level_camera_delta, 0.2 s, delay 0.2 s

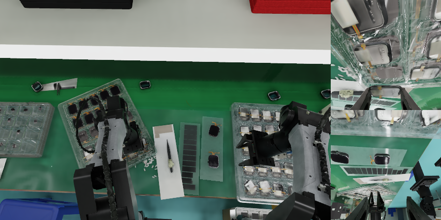R 226 697 180, -49 87 -2, 1 -2 -100, 53. L -108 789 250, 25 97 6, -30 2 95, 42. Camera 836, -1 90 44, 100 2 0

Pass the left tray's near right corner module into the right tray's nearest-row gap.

R429491513501505502501 L611433463501526501496
